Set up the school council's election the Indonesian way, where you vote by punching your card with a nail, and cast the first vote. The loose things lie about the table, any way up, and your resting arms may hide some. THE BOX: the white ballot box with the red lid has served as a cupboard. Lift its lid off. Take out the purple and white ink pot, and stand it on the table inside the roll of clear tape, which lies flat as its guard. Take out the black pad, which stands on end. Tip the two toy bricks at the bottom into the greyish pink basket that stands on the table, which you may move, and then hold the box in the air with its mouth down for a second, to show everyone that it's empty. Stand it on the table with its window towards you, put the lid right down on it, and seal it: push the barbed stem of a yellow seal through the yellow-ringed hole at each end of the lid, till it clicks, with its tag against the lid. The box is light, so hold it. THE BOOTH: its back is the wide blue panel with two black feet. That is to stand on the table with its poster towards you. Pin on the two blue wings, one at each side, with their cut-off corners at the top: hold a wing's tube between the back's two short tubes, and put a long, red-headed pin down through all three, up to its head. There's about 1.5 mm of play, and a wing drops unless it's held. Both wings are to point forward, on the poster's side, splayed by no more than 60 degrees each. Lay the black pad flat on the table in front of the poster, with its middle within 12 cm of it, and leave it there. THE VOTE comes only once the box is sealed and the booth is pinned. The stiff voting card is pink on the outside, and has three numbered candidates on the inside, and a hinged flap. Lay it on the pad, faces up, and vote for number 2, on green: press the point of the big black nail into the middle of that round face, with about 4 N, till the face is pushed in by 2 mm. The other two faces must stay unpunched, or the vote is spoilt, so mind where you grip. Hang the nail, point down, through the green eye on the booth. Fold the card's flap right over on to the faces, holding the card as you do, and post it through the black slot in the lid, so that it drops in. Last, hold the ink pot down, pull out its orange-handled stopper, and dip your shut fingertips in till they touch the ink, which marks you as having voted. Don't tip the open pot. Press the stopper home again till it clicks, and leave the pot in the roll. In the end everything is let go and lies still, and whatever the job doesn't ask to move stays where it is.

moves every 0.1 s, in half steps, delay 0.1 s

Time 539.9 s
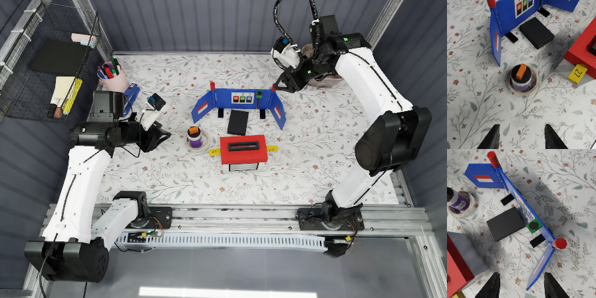C562 R543657392451581531568513572039 L452663355551571549568502427040

R674476461481608475500
R666474449487606477500
R659472442491602476500
R625474447495584480500
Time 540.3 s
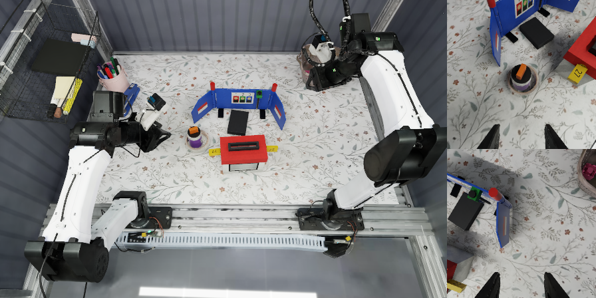C562 R568654387480590540596509528039 L452663355551571549568502427040

R596480457497566484500
R559488473499542490500
R535488486504526492500
R522486493508518494500
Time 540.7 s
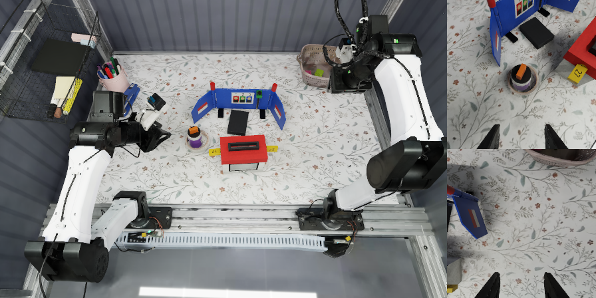C562 R580653382496593538600504500039 L452663355551571549568502427040

R516484497510512495500
R514484499510510495500
R512484499510508495500
R512484499510508495500
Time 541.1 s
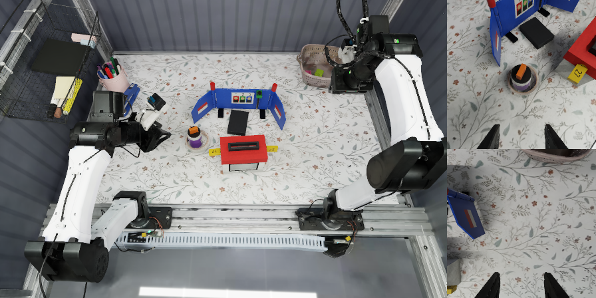C562 R581653381498593537600503497039 L452663355551571549568502427040

R512484499510508495500
R512484499510508495500
R512484499510508495500
R510486499510508495500
R508490504508506498500
R504496508
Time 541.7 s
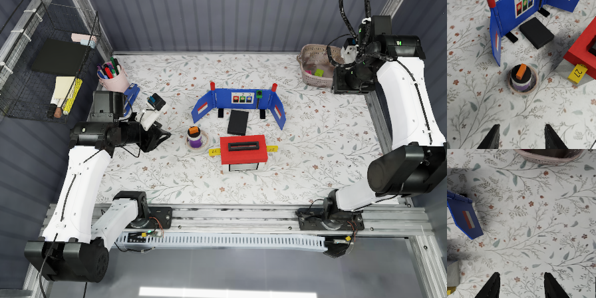C562 R582651380500592539600502495039 L452663355551571549568502427040

R503498510
R503498510
R502500508
R502500508
R502500508
R502498508
R502498508
R500498508
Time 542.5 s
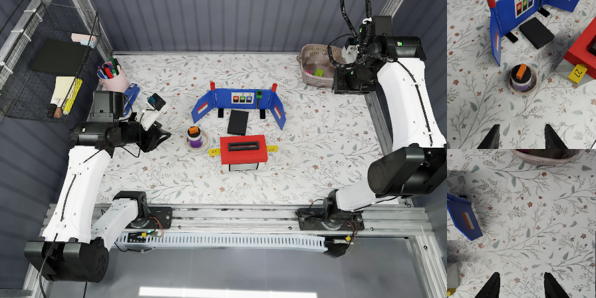C562 R583651380501592540600502494039 L452663355551571549568502427040

R500498506
R500500506
R500500506
R500498506
R500498506
R500498506
R500498506
R500498506
R500498506
R500498504
R500500504
R500500504
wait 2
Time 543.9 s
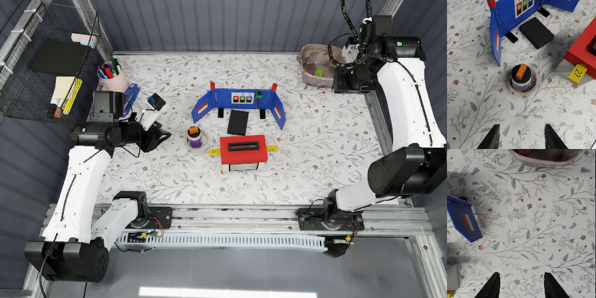C562 R583651381501591541600502494039 L452663355551571549568502427040

done
